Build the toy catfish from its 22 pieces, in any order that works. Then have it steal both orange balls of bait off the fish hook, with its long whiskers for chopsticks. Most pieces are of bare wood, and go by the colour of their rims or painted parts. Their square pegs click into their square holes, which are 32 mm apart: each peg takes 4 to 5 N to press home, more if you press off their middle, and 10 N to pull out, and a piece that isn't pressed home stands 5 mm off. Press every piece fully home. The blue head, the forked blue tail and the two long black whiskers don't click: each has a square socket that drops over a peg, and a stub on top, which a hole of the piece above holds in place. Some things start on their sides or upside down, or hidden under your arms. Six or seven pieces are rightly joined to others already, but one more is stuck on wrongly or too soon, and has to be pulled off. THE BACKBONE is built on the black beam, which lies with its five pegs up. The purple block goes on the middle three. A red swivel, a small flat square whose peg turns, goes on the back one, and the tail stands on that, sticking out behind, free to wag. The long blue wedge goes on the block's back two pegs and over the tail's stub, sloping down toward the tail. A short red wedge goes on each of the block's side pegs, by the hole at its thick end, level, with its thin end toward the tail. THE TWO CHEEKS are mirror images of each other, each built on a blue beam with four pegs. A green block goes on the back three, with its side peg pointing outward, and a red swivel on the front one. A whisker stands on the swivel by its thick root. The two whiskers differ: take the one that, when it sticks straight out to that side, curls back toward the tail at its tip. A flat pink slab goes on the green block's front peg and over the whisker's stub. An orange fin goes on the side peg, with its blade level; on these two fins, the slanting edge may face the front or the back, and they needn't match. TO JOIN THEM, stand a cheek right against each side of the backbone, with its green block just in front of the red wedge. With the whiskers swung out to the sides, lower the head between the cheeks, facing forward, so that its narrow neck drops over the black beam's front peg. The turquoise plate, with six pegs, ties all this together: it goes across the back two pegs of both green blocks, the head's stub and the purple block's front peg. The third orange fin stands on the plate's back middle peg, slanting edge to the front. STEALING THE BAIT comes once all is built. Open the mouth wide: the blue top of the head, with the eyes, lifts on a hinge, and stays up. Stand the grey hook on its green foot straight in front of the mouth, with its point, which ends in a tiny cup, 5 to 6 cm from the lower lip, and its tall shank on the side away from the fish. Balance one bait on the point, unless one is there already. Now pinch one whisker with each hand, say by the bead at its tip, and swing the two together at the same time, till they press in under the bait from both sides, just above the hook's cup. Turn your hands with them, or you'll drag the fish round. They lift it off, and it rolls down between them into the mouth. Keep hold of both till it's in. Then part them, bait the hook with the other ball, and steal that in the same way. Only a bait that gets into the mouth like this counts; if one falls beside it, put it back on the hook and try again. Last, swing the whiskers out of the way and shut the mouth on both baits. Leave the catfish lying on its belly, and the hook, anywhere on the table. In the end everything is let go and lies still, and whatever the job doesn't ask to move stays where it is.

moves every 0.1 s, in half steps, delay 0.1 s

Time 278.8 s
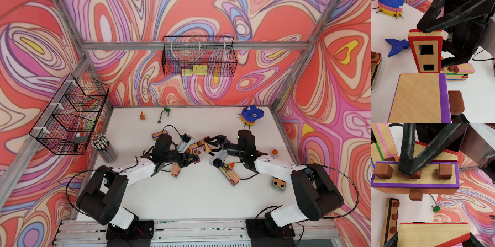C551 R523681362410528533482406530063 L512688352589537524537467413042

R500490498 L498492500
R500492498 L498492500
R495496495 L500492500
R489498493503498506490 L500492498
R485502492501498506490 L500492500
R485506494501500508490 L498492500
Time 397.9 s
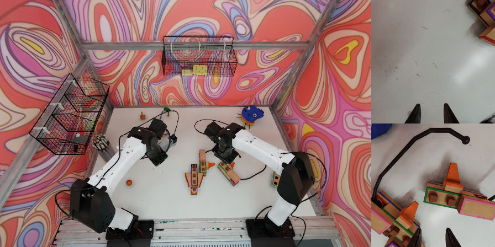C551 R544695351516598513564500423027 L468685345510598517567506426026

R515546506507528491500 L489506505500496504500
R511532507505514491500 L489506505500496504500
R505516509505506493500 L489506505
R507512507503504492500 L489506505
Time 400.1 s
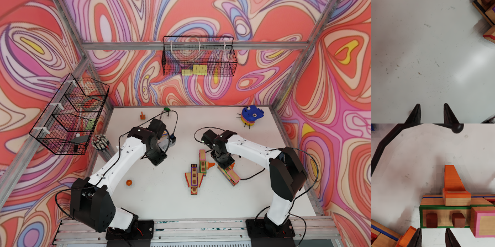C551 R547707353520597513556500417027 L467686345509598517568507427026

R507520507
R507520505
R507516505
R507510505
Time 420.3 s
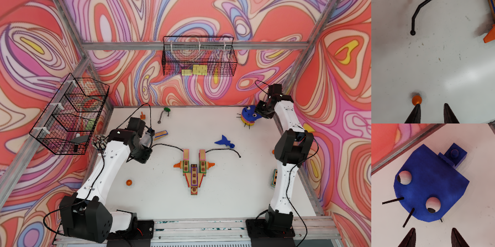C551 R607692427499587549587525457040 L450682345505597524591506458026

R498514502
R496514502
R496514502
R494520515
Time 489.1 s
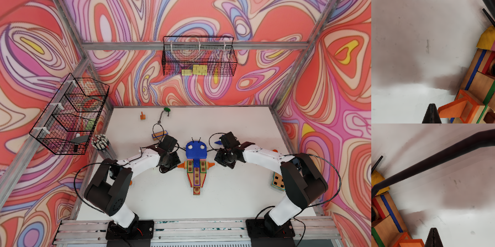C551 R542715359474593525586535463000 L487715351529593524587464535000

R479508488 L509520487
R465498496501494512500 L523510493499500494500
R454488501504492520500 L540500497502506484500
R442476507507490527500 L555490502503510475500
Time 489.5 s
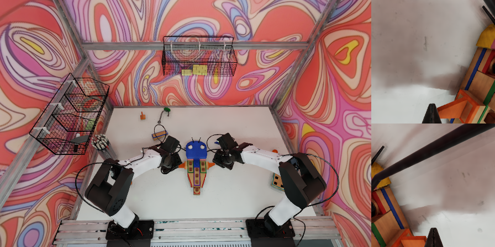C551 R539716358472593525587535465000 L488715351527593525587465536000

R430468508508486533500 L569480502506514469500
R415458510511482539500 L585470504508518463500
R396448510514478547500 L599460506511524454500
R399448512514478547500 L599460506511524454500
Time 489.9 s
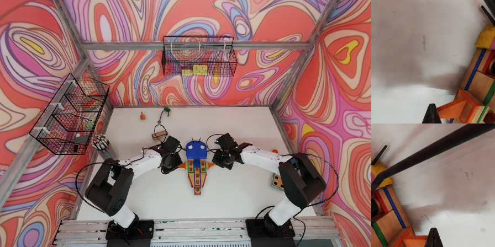C551 R539716358473593525587535465000 L488715351527593525586465536000

R399448512514478547500 L597460507511522456500
R419460510510482537500 L579472505508518465500
R437470509507488529500 L561484503505514471500
R455480507505492522500 L544492501504510479500
R474490505504496514500 L526502499501506488500
R488498501501498508500 L511510495499502494500
R504506500500502500500 L495518493496500500500
R520500496 L483512490
R532496494 L468506488
R532468478 L468480471
R530438464 L471452457
R521414453 L480426448
R518412446 L483422444
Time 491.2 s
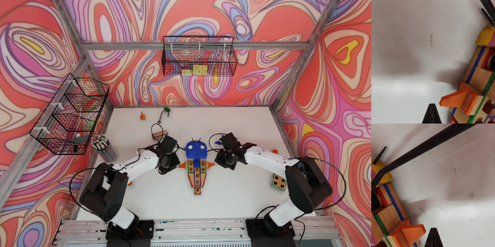C551 R543709355472592526586536464000 L485708348528592526586464536000

R513444458 L489450455494502501500
R509472471494498501500 L494478468494502501500
R506494483494500499500 L493502479492500501500
R505498489 L494506487494500501500
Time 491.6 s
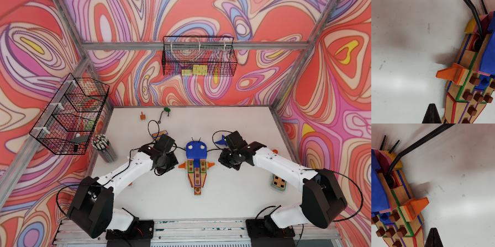C551 R544702351473593525586535464000 L484702344528593525586464536000

R501494494 L497504490
R500494496 L499502492
R500492498 L499502494
R498492500 L499502494
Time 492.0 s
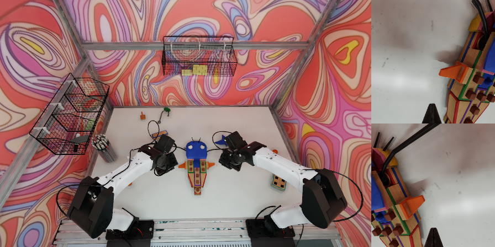C551 R545702350473593524587534464000 L483702343527593524586465536000

R498492500 L499502494
R498492500 L499502494
R500494500 L499502494
R500494498 L499502494
R498494500 L500502496
R498494498 L500502496
R500494498 L500502496
R500494498 L500502496
R536488496500498496514 L500502496
R572484494499496488510 L498502496
R622482496492496481522 L498502496
R659482498489496473513 L498504496
R680498489474496471524 L500504496
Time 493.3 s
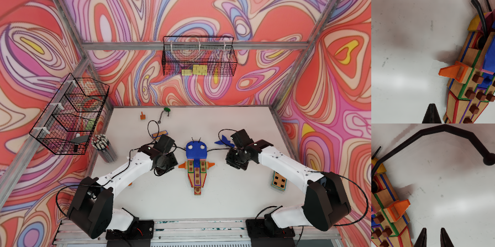C551 R563700352482596521587525458028 L484701343528593525586465536000

R686512474464492470516 L500504496
R687520466457492477525 L498504496
R685524460452490483516 L498504496
R680518459451490496525 L498504496
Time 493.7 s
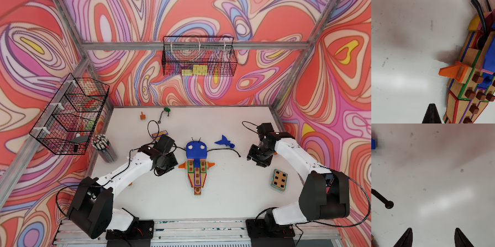C551 R595702352494600504586507450059 L484701343528593525586465536000

R679510461452488504517 L500506496
R658512459455484513521 L498504496
R636518456460482519512 L498504496
R571536449470480518507 L498504496
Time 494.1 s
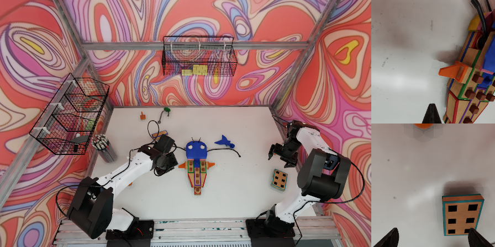C551 R621705351492599488585500447083 L484701343528593525586465536000

R518552446478482515500 L500504496
R486538453485484512500 L500504496
R482526470491490511500 L498504496
R490512487495494507500 L498504496
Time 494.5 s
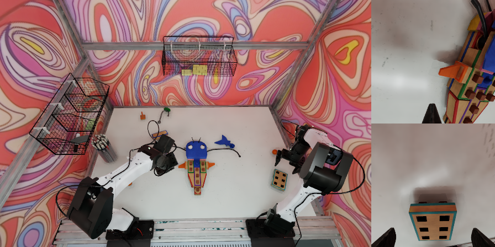C551 R624710346489597480588500452084 L484701343528593525586465536000

R491510489497496506500 L498504496
R490510487495496507500 L498504496
R490510485495496507500 L498504496
R490508485495496507500 L500504498
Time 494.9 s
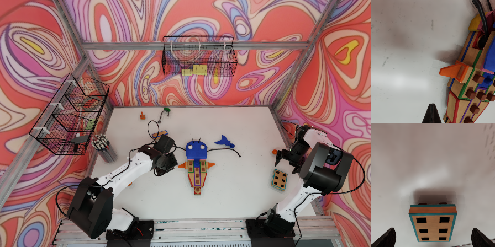C551 R625710346490598480588500452084 L483702343528593524586465536000

R490508485495496507500
R490510485495498507500
R490508485495498507500
R490508485495498507500
R490508485495498507500
R490508483495498507500
R488524481495498507500
R488536481495498507500
R488538483497498506500
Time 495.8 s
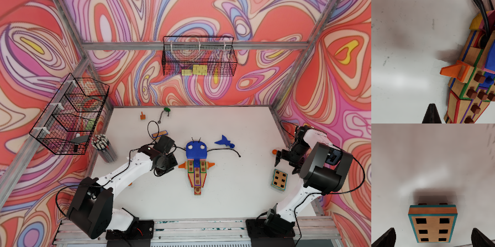C551 R624712345489597479588500453084 L483702343528593524586465536000

R491536489496498504500
R493532489
R493530489
R490528487
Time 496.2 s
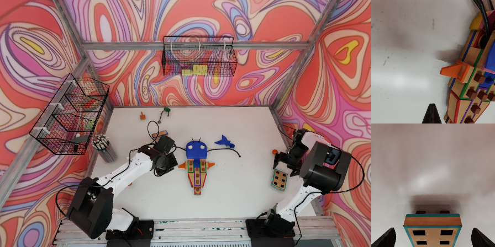C551 R624716344489597479588500453084 L483702343528593524586465536000

R491524489
R491524489
R490524487
R490524485496498504500
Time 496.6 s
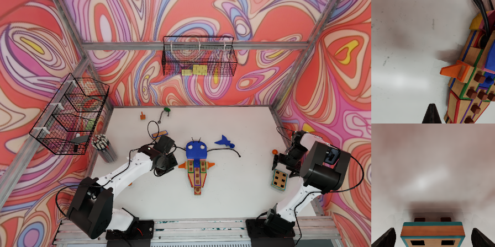C551 R624718344489597480588500453084 L483702343528593524586465536000

R490518487496498504500
R491514489496498504500
R491510491496498504500
R491510489497498506500
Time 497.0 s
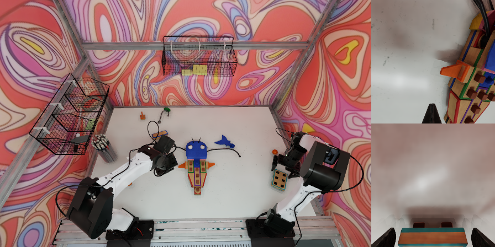C551 R624720344489597480588500453084 L483702343528593524586465536000

R490510487497498506500
R490508487495498507500
R490508485495498505500
R490508485495498505500
R490508487495498505500
R490508487495498507500
R490508487495498507500
R490508487495498507500
R490506487496498504500
R490506487496498504500
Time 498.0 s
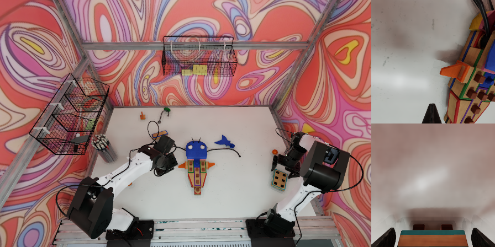C551 R623720344489597480589500454084 L483702343528593524586465536000

R490506487496500504500
R493504491
R493502491
R493502491
R493502491
R493502491
R493502491
R493502491
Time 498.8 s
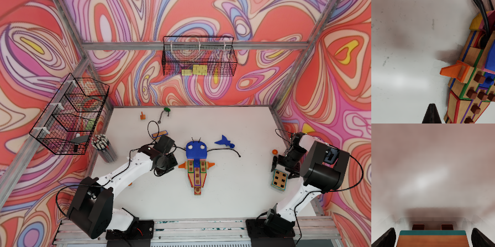C551 R623721343489597479589500454084 L483702343528593524586465536000

R493502493
R496500496
hold
hold
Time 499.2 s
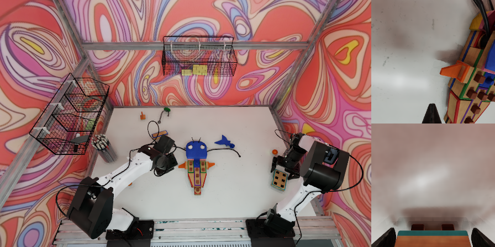C551 R623721342488597478589500454084 L483702343528593524586465536000

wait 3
R498498498500500502460
R498498498498500502460
R498498498498500502460
R500498498498500502460
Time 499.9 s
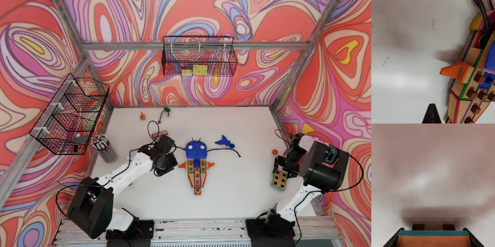C551 R622721342488597478589501454063 L483702343528593524586465536000

R498498498498500502460
R498498498498500502460
R502466504502500500490 L507472507511520489514
R505434507506500497490 L516444516522540479509
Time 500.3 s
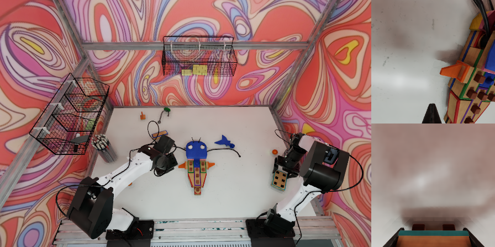C551 R622721342488597478589501454063 L484702342529593524587464535002

R471412511524494501490 L525424523535564470513
R437400513543490503490 L529408527548578464506
R391400513564478511490 L537404528558588461513
R361412520577468519490 L541404525568592462509
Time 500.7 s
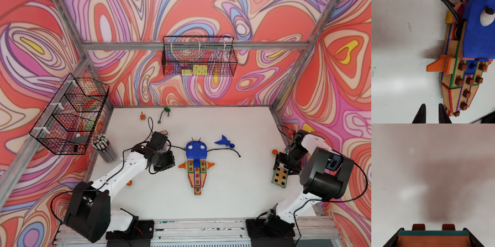C551 R615708343488599493591508459063 L485695345548584523586449505019

R355424533585460524490 L543406523574590461513
R356424547590456528490 L543408523580588462509
R361422554592452530490 L543410523586586462513
R362418556592448531490 L541414523588582463509
